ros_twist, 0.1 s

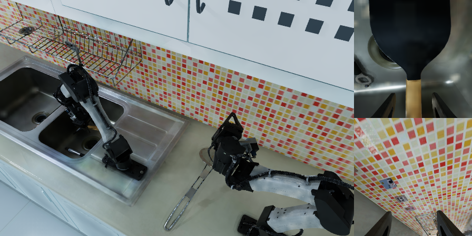R 188 -50 297, 97 26 4, -4 31 -95, 59. L 131 628 -64, 12 -20 -97, 99 2 12, 49. Camera -441 -187 994, 59 32 -74, 48 -88 0

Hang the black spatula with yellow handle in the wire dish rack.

right_twist: {linear: {x: 0.000, y: 0.000, z: 0.000}, angular: {x: 0.00, y: 0.00, z: 0.00}}
right_gripper: {position: 0.060}
left_twist: {linear: {x: 0.000, y: 0.000, z: 0.000}, angular: {x: 0.00, y: 0.00, z: 0.00}}
left_gripper: {position: 0.044}
